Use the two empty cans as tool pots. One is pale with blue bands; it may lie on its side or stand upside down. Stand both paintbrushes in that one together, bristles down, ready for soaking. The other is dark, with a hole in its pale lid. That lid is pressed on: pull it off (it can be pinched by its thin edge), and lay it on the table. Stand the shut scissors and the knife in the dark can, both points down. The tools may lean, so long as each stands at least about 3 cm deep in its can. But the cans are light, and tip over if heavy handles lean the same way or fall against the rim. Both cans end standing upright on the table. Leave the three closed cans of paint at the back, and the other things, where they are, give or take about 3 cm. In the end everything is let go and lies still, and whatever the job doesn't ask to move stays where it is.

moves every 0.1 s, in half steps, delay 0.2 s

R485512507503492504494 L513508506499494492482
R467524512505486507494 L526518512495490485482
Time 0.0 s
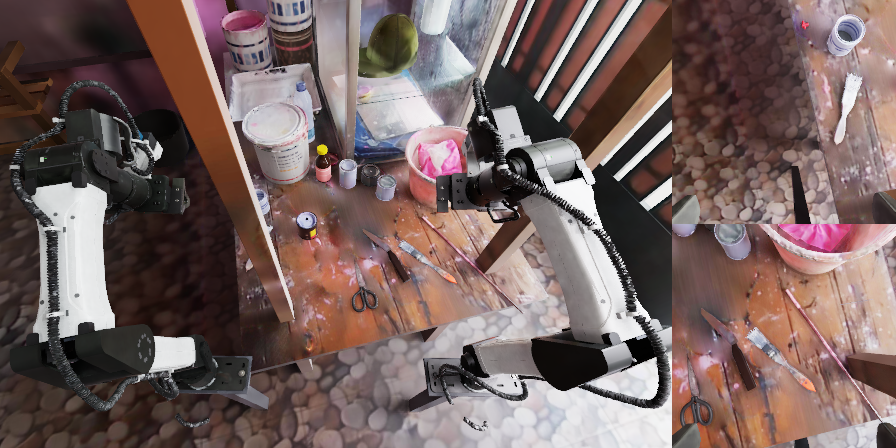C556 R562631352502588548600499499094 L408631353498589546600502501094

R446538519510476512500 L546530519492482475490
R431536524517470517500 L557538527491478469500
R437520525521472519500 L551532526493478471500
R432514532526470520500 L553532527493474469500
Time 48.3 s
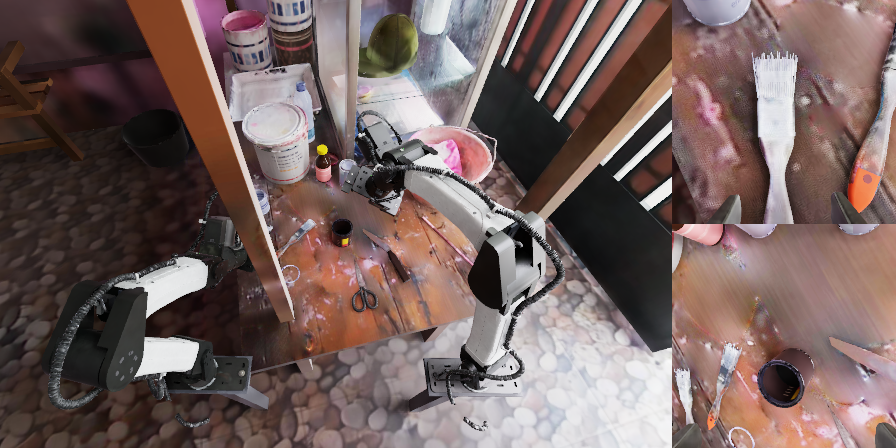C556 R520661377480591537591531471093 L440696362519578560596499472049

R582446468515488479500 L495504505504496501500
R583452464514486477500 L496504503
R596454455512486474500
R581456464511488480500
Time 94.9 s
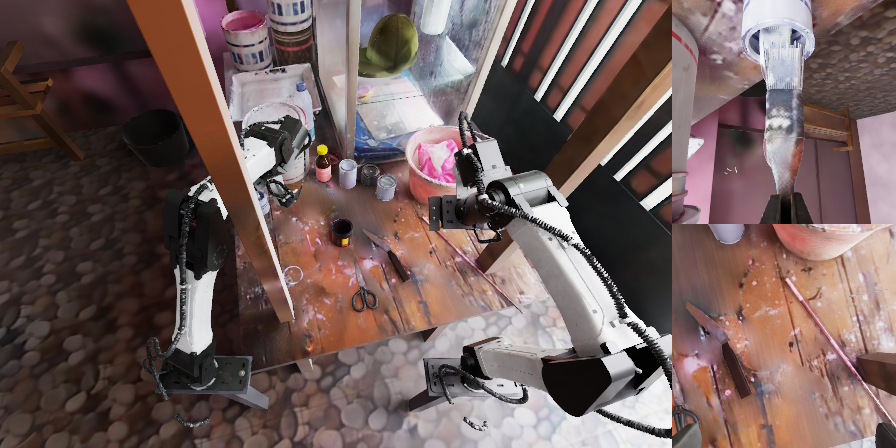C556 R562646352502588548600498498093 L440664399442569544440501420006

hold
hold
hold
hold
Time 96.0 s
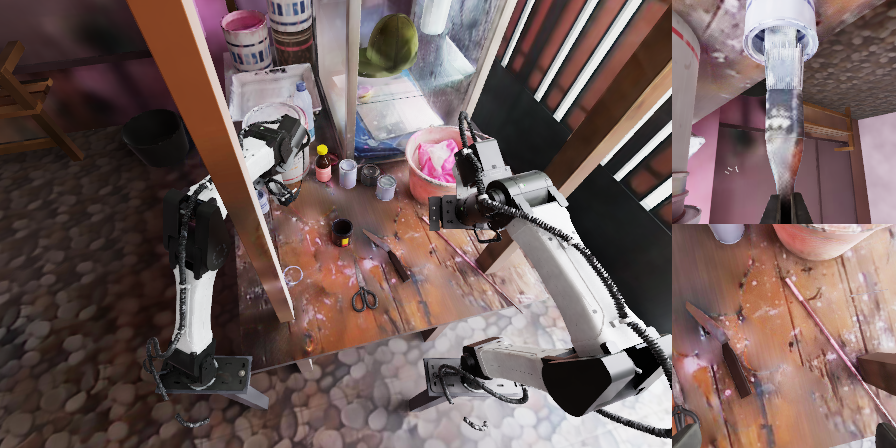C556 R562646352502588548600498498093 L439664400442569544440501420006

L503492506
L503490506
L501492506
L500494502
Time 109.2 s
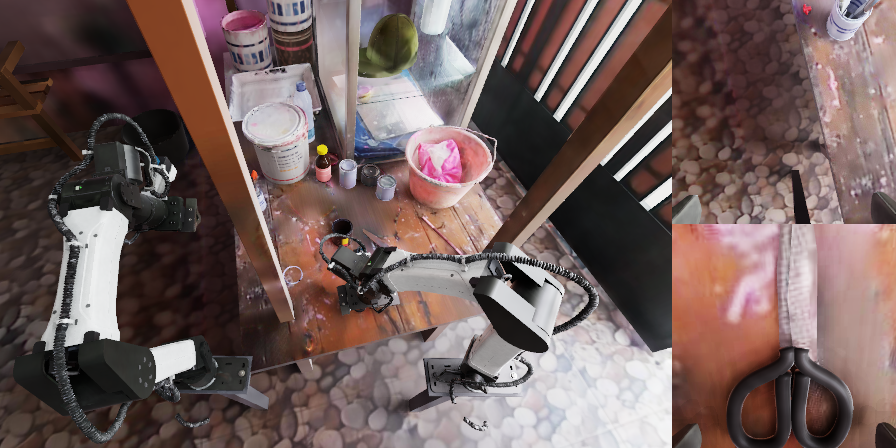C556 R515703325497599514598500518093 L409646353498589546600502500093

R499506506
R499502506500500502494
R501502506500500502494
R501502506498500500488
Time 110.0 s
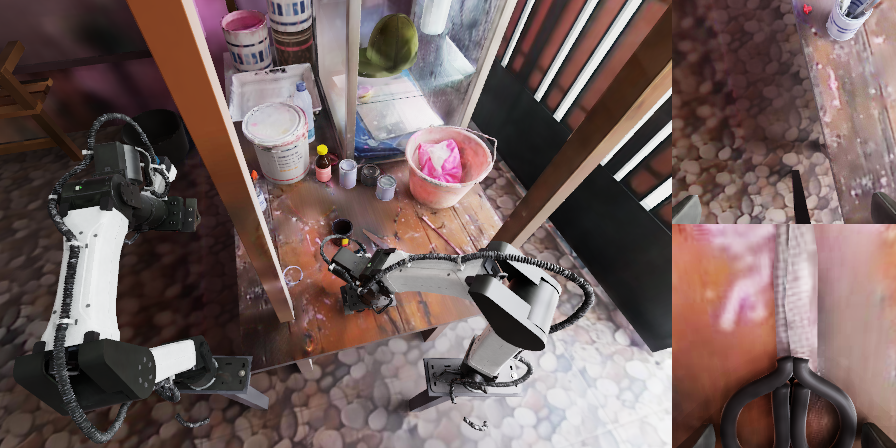C556 R516704326497599515599501517074 L408646353498589546600502501093

R496500501498498502488
R496500501500498502488
R496500501500500502494
R496500501500500502494
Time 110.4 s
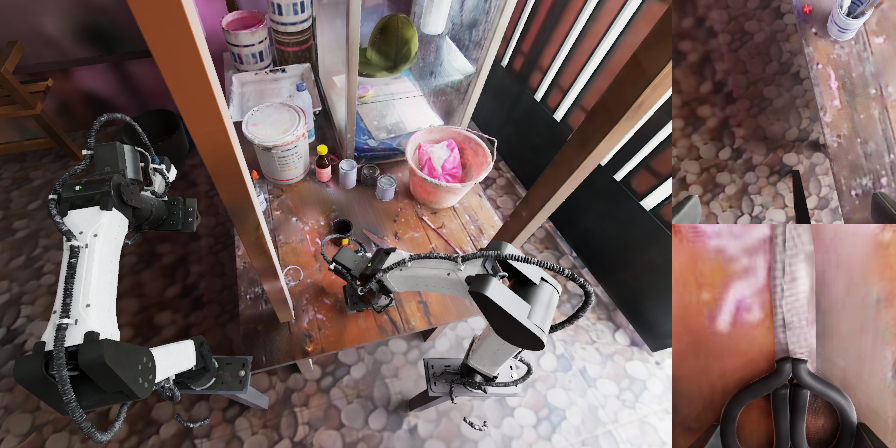C556 R516704326497599515599500517068 L408646353498589546600502501093

R496500501498500502494
R496500501500500502504
R496500501
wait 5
R496484503
R496470503
R493448505501504508500
R488426510503508516500
R483412517504514526500
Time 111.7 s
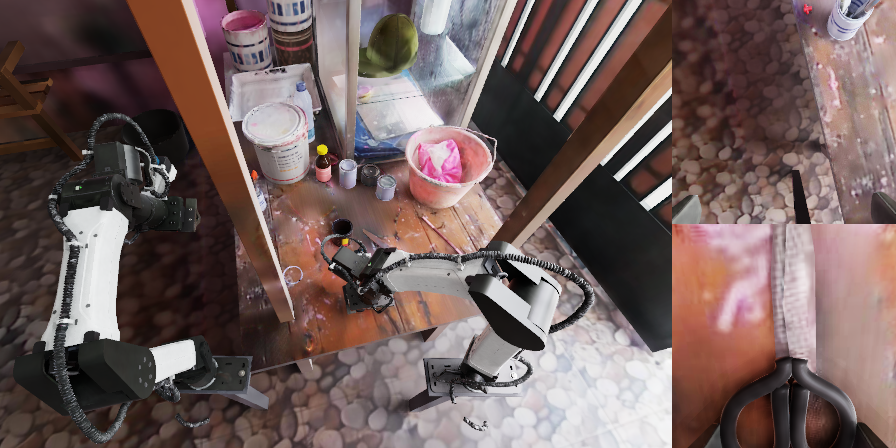C556 R515704326496599514598502517068 L408646353498589546600502501093

R479404522508520535500
R476408524507526541500
R472412527508528545500
R467416530504530548500
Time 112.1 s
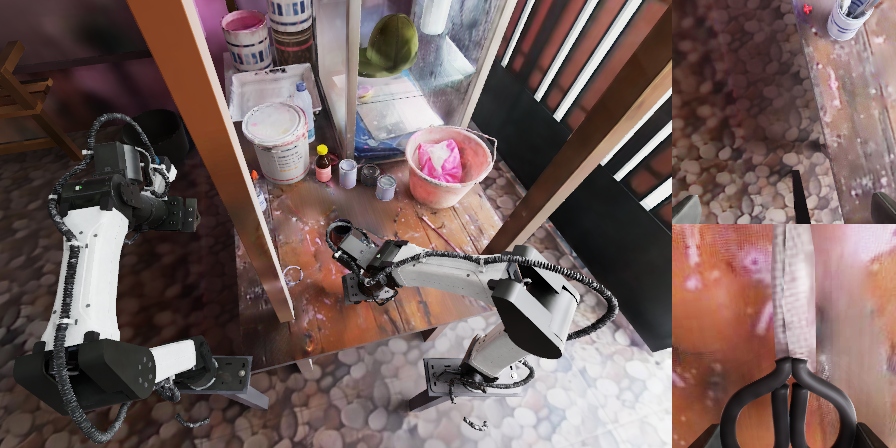C556 R512693329482597517598517509068 L408646353498589546600502501093

R459416533505530552500
R454418538498532549500
R448418541494534548500
R441416549485536545500
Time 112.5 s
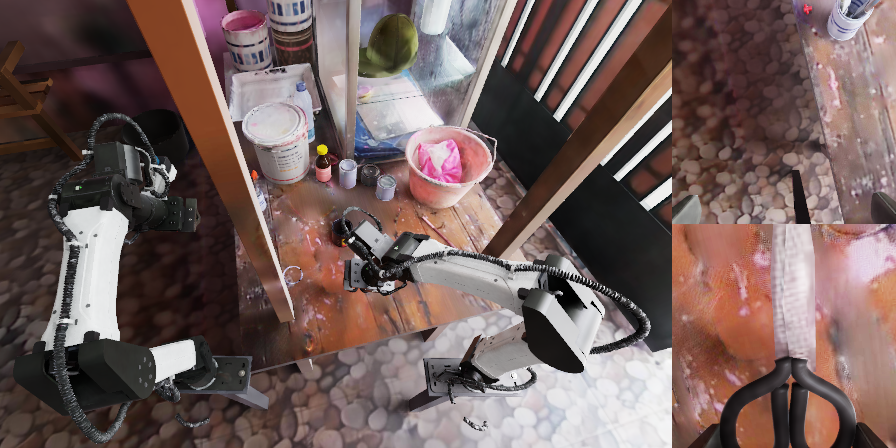C556 R510686332468593519594534497068 L408646353498589546600502501093

R434410554481536544500
R432416554476536541500
R439426547470536536500
R444430542465536534500
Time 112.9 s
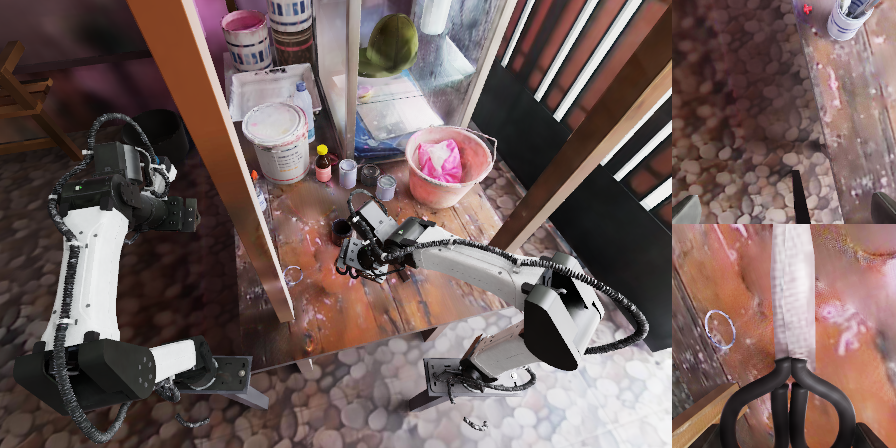C556 R502677340454587519584549477068 L408646353498589546600502501093

R448430539463536531500
R451432535460534529500
R451432533458534529500
R454436530456532528500
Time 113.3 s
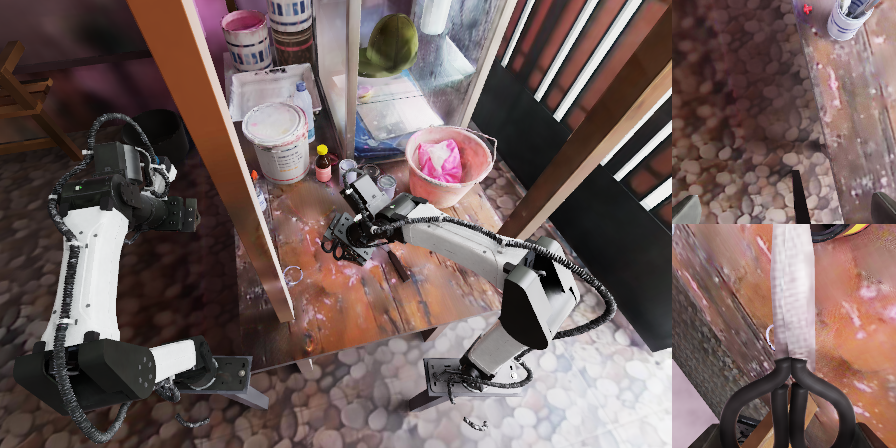C556 R493668350443581514568556453068 L408646353498589546600502501093

R456438530453532524500
R460446525450530519500
R463456521447528511500
R472470513444524503500
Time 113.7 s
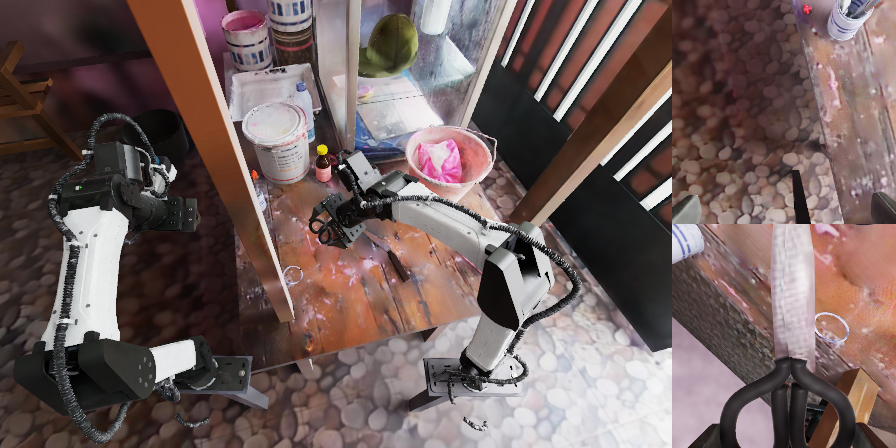C556 R486662356436577508555553435068 L408646353498589546600502501093

R477480506442522496500
R484488501441522490500
R489490494443520487500
R498492486452516490500
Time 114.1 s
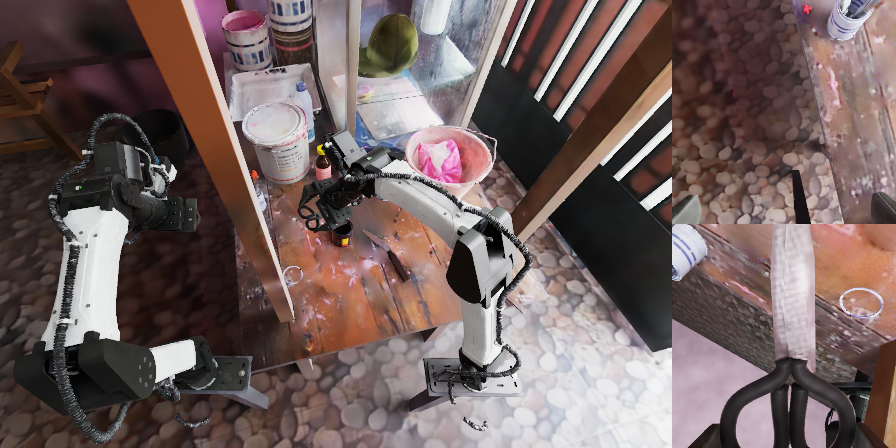C556 R479660363436577497546534418068 L408646353498589546600502501093

R505496481458514489500
R508498478462512490500
R503498483464512492500
R503504483470510493500
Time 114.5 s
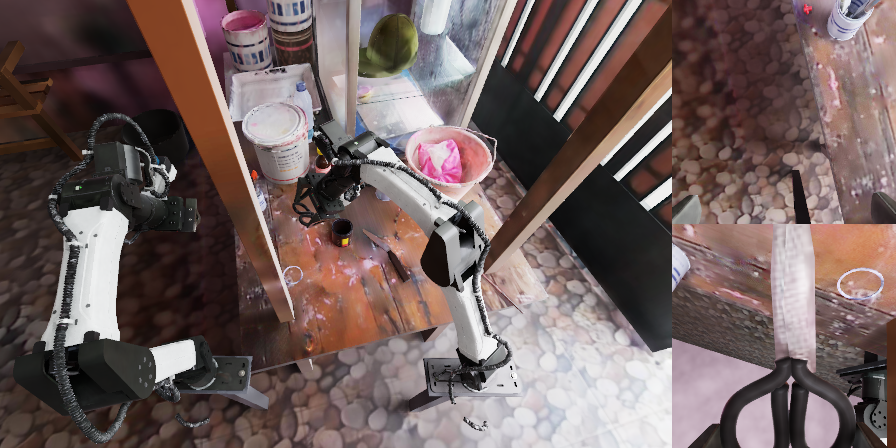C556 R477660364438578489542521412068 L408646353498589546600502501093

R505506483474508492500
R507504481479506493500
R505496483483504497500
R508492485487504498500
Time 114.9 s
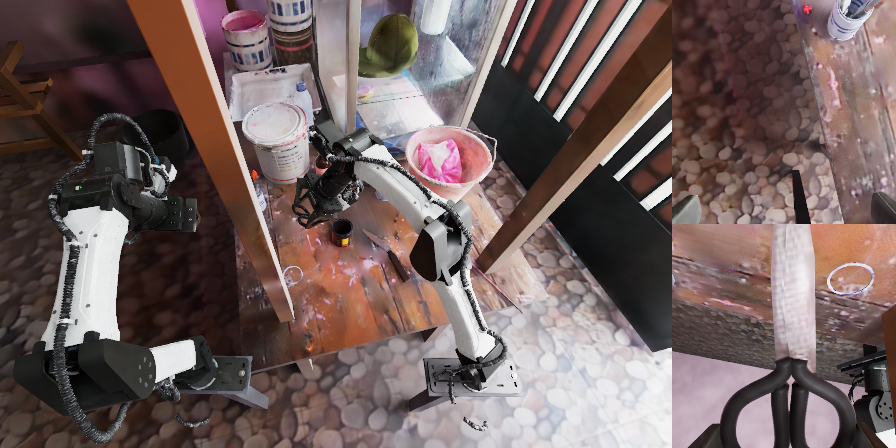C556 R477663364440579484540512409068 L408646353498589546600502501093

R506488485490504500500
R506488487490504500500
R506488487492504499500
R506488487492502499500
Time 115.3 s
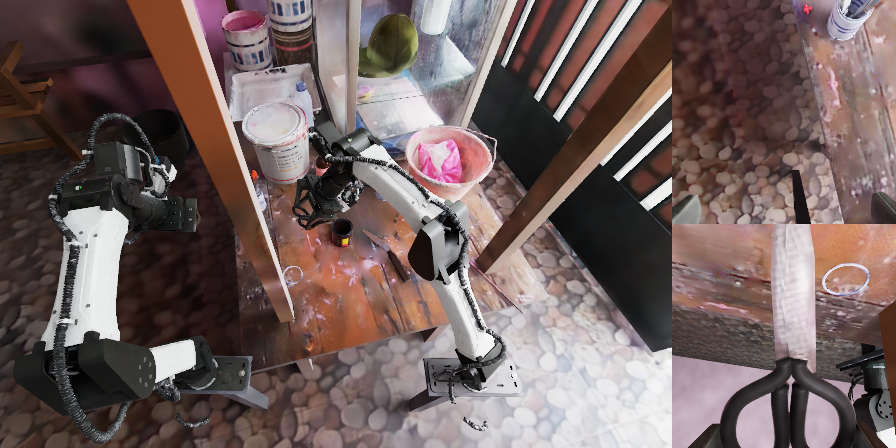C556 R477663364441579483539510409068 L408646353498589546600502501093

R506488487492502499500
R504488489
R503488495
R500490498
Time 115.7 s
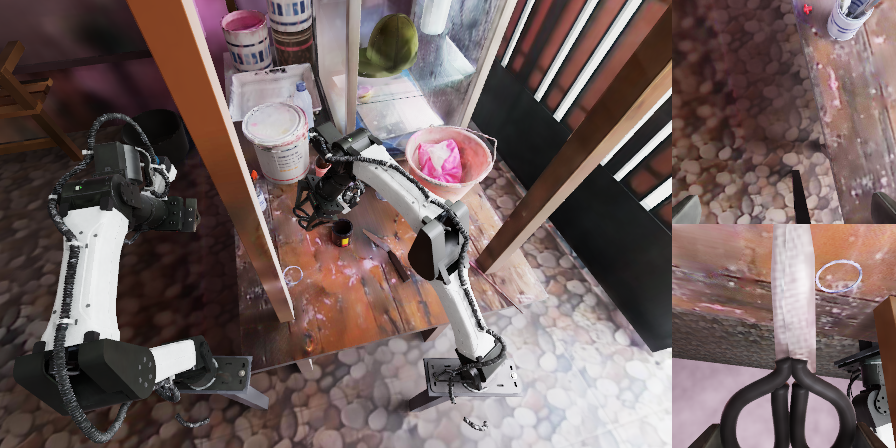C556 R477663363441578481539506408068 L408646353498589546600502501093

R500496500
hold
hold
hold
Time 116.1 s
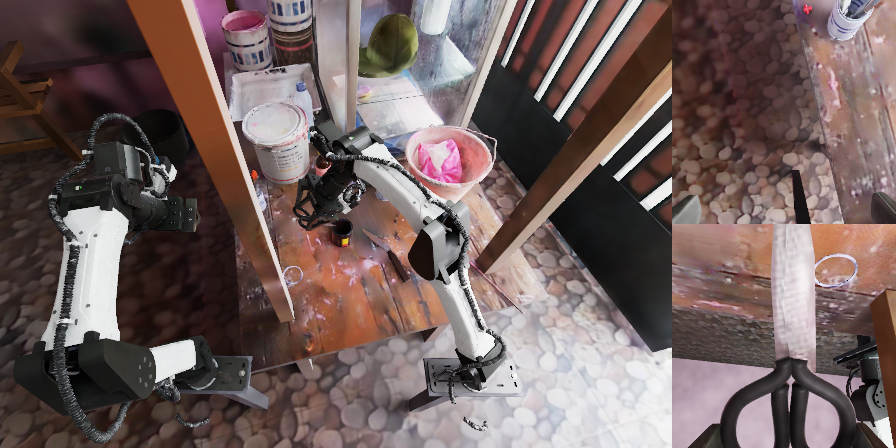C556 R478662362441578480538505408068 L408646353498589546600502501093

R501506506504500501500
R504510510507498503500
R508522513507498503500
R511520516509498505500
R511514518512498508500
R511506518514496510500
R511502518516496511500
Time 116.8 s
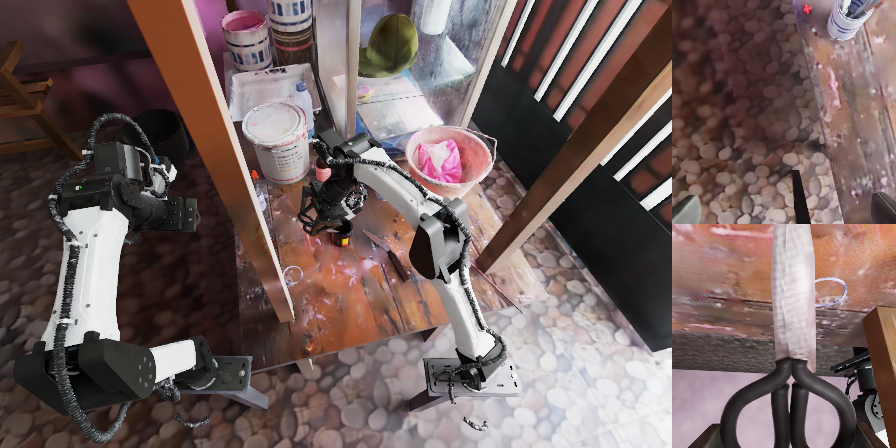C556 R481671363444579477537499407068 L408646353498589546600502501093

R509500519518496511500
R511504518516496511500
R511504518516494509500
R509504517514494510500
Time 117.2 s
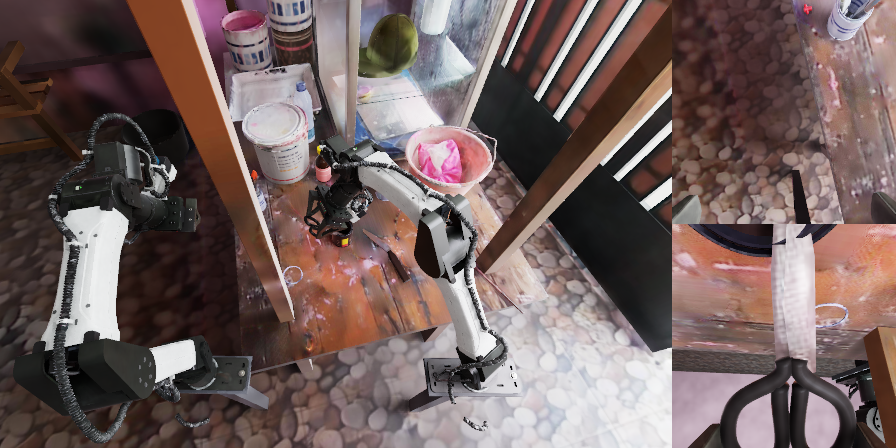C556 R484675365443579478537501407068 L408646353498589546600502501093

R508502513514494508500
R504496510512496508500
R501494508512496508500
R501494508511496506500
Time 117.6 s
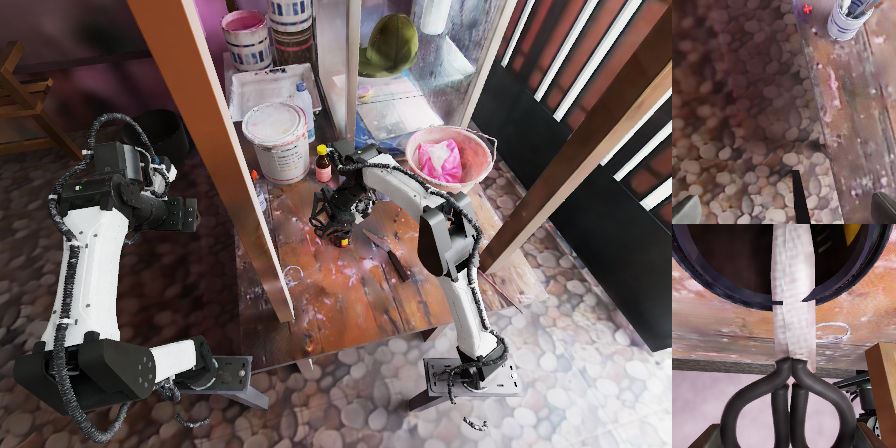C556 R486679366442579478537502407068 L408646353498589546600502501093

R503496506511496504500
R503502506511496504500
R505508505511496502500
R505508505509496503500
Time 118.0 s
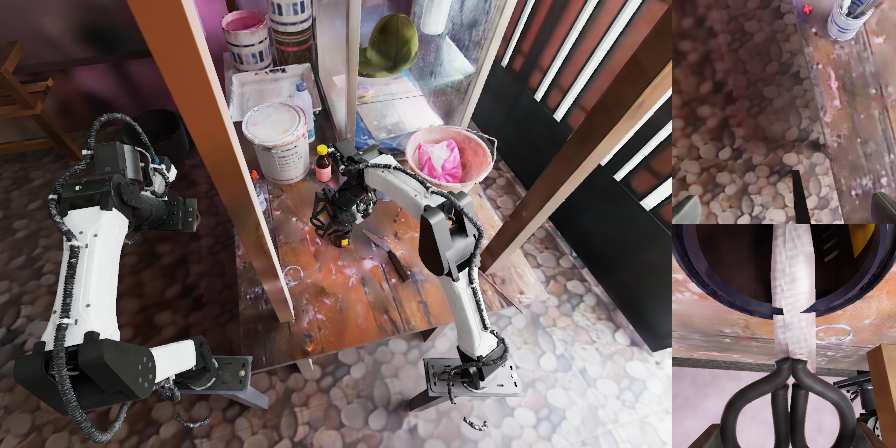C556 R486679367441578479537503407068 L408646353498589546600502501093

R505508505508498501500
R507510503508498499500
R507508503508498499500
R505506503508498499500
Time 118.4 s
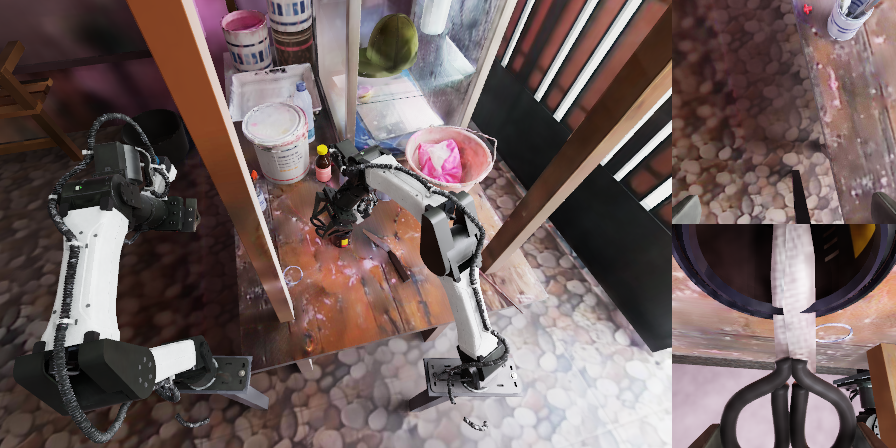C556 R486679367440577479537503407068 L408646353498589546600502501093

R505506503508498499500
R505506503508498499500
R505506505508498499500
R505506505508498499500
R505506503508498499500
R505506503508498499500
R505506505506498499500
R503506506506498497500
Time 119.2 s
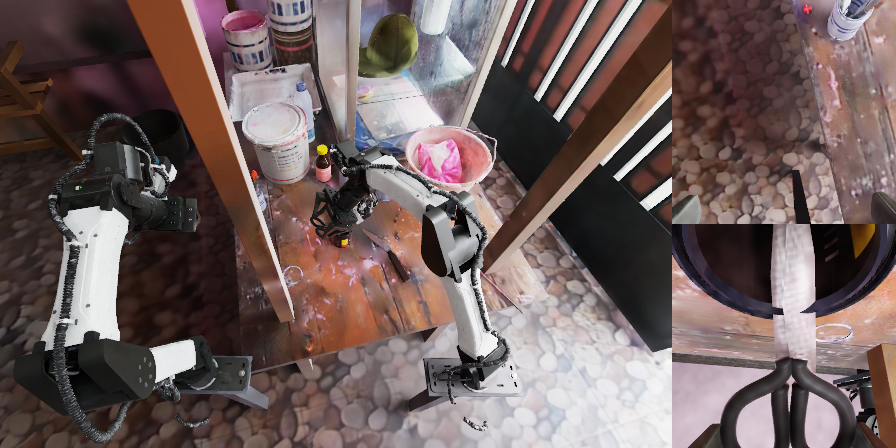C556 R487679366440577479537505407068 L408646353498589546600502501093

R503506504
R505504503
R505504503
R503504504
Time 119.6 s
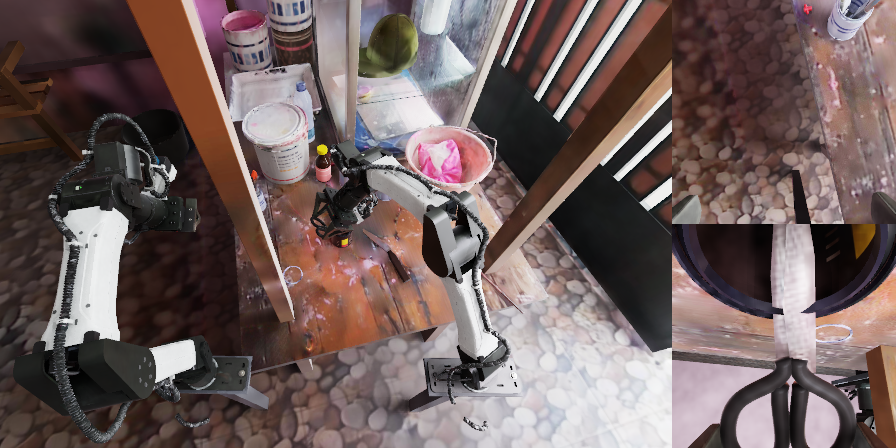C556 R487679366440577480538506408068 L408646353498589546600502501093

R503504504
R503504504
R503504504
R503504504
R503504504
R503504504
R503504504
R503504504
R503502504500502498518
R503504504500502498518
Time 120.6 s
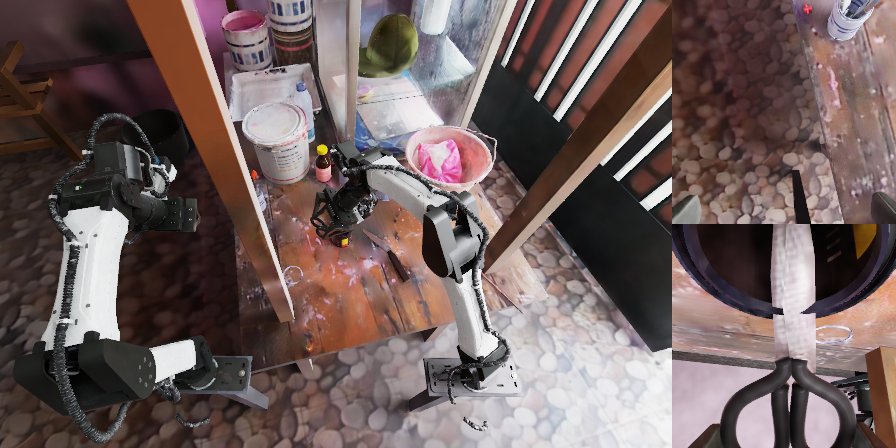C556 R487679367440578480539506408071 L408646353498589546600502501093

R498500500500500500511
R491494493495498507500
R488492490495498509500
R488492490495498509500
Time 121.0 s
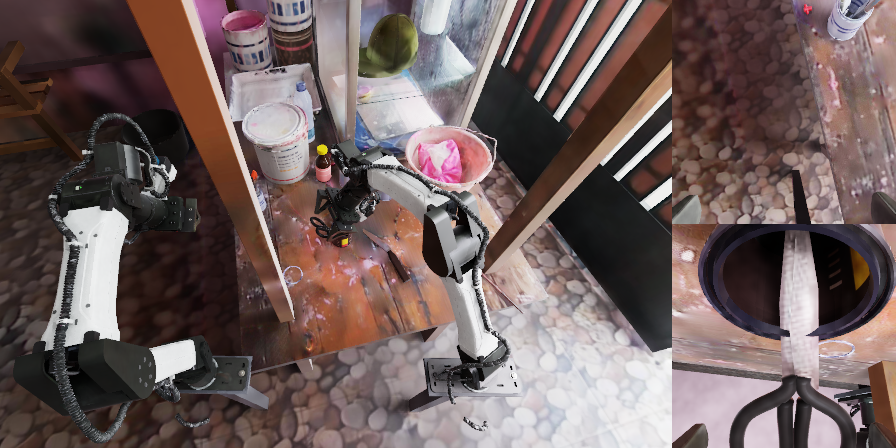C556 R489680368443581483538507408085 L408646353498589546600502501093

R497478492493498507500
R510466496495498507500
R525452502501496504494
R541442503505494503494
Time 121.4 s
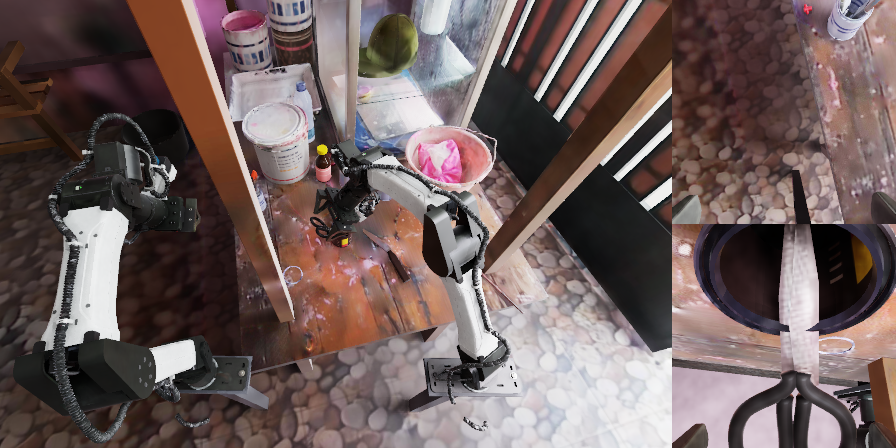C556 R488679369441579483538508408084 L408646353498589546600502501093

R548450494514488500488
R548456484522482500488
R546464474534476498488
R546472474544472497488
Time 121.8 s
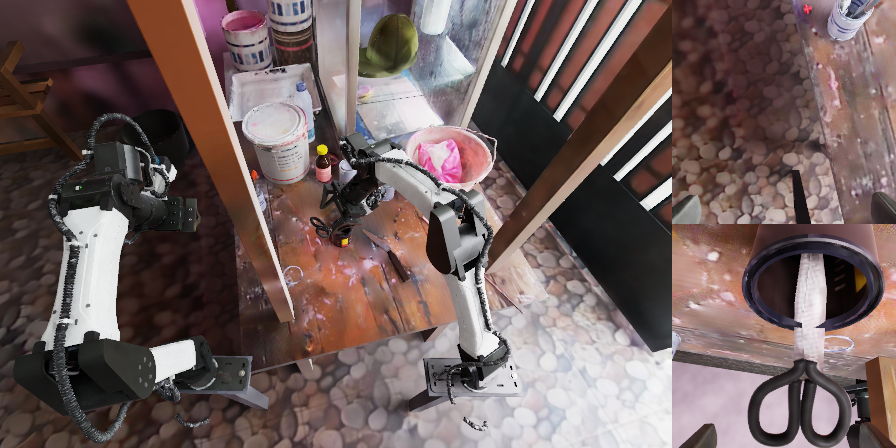C556 R494676370441579484541512410070 L408646353498589546600502501093

R544482486552472497492
R540488499559470498500
R539490505562470496500
R538488510564470495500
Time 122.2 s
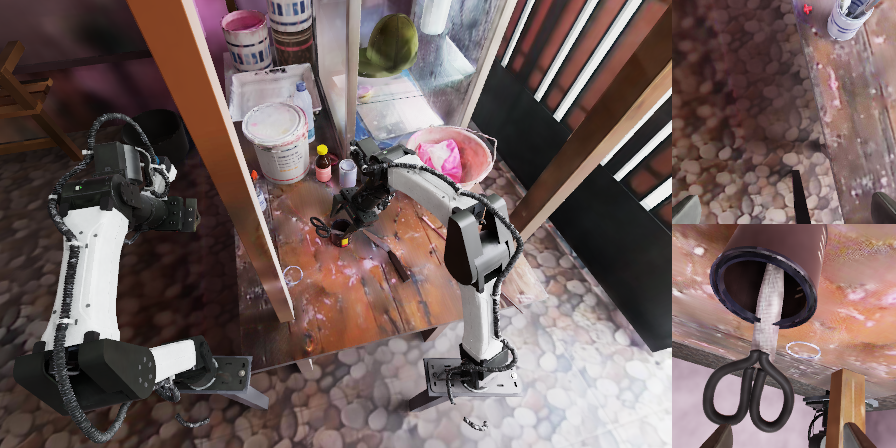C556 R501676363445583490555527421059 L408646353498589546600502501093

R539486512566470495500
R539486514566470493500
R539486514565470491500
R539486516565472491500
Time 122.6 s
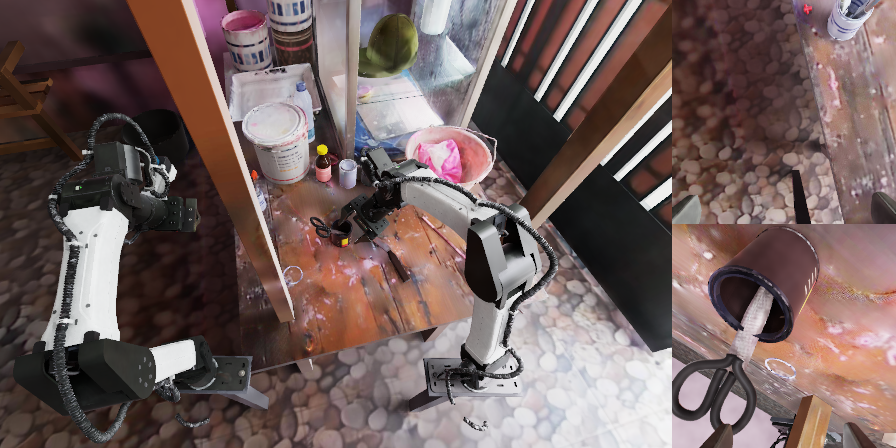C556 R507678361447585500566541437059 L408646353498589546600502501093

R539486516565472489500
R539486516565472487500
R540484518564472485500
R540484518566472485500
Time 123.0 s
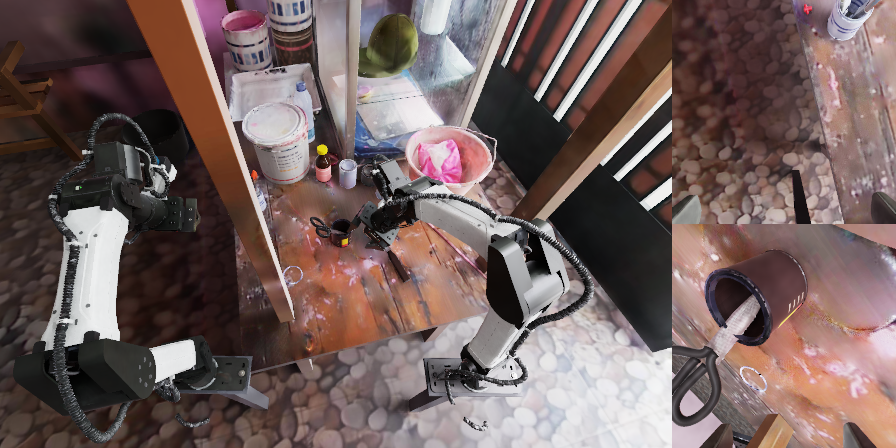C556 R513679359451586513576550458059 L408646353498589546600502501093

R540484518566474483500
R540484518566474483500
R540482520566476481500
R540482520565476479500
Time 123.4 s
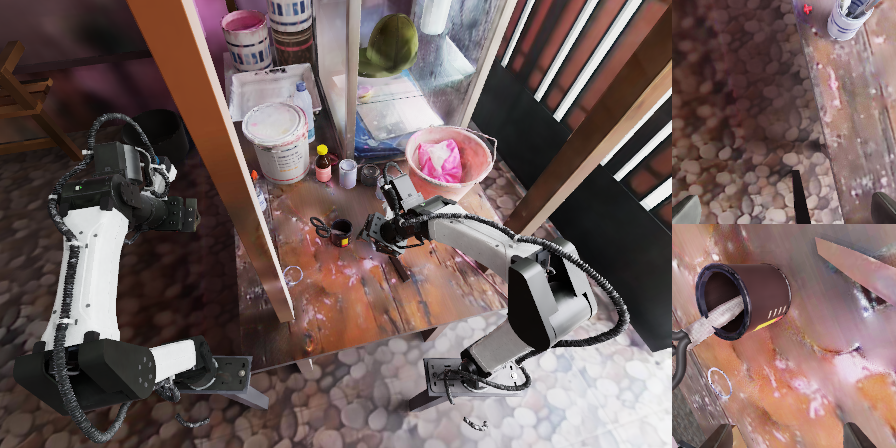C556 R519682356454585526584551482059 L408646353498589546600502501093

R542480521565476477500
R540478522565478475500
R542478521565478475500
R542478519564480473500
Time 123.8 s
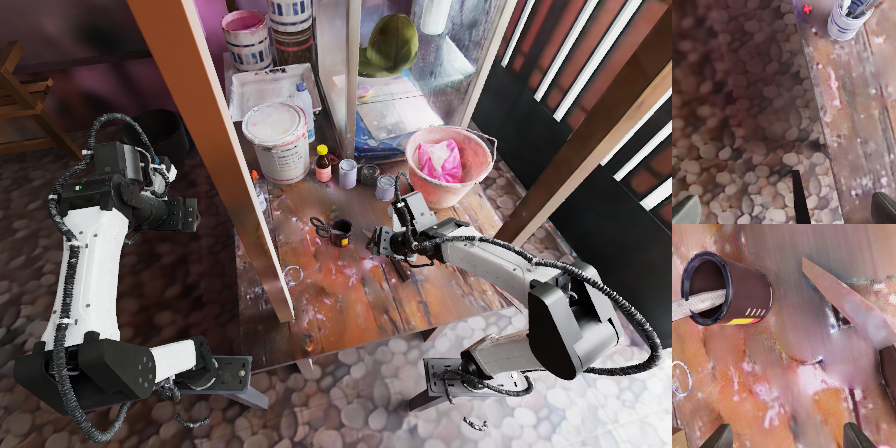C556 R526684353459582541591541508059 L408646353498589546600502501093

R542476519564482471500
R542474521564482471500
R542476521564484471500
R540478520562486469500
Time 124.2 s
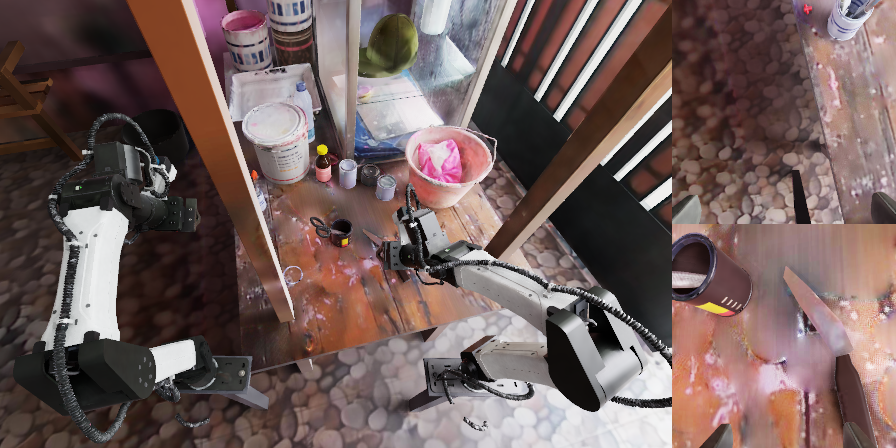C556 R532686351464577552593527525059 L408646353498589546600502501093

R533490525554490474500
R523498530547492480500
R512502534539498489500
R502502536532500495500
